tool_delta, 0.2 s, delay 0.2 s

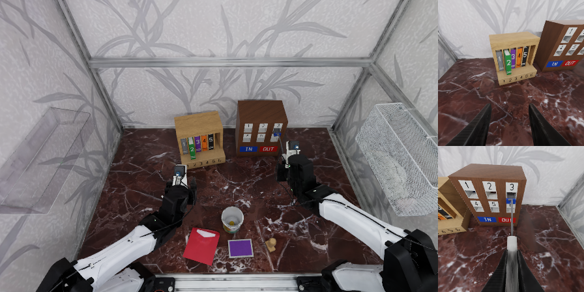R 253 699 508, 0 45 89, 100 -4 1, 15. L -122 717 436, 7 35 94, 100 0 -7, 57. Camera 889, 0 77 64, 100 0 0

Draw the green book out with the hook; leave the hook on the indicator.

R497500501500500500485 L500500500500500500501
